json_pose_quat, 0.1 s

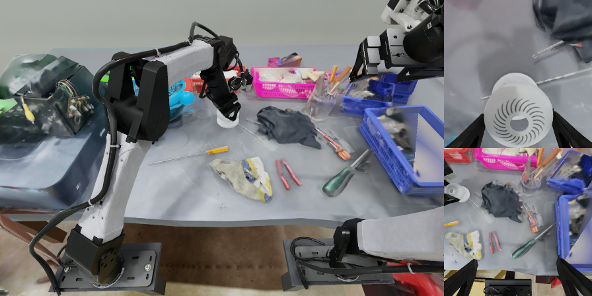R 270 -304 304, 47 0 -88, -1 -100 -1, 92. L 461 -18 54, 16 -25 -95, -86 -50 -1, 77. Camera -89 8 537, 63 -1 -78, -2 -100 0
{"right": {"position": [0.270, -0.304, 0.304], "rotation": [0.002, -0.970, 0.006, -0.244], "gripper": 0.092}, "left": {"position": [0.461, -0.018, 0.054], "rotation": [0.069, 0.857, -0.494, 0.134], "gripper": 0.077}}

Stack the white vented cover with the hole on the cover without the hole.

{"left": {"position": [0.470, -0.020, 0.041], "rotation": [0.084, 0.854, -0.495, 0.134], "gripper": 0.035}}
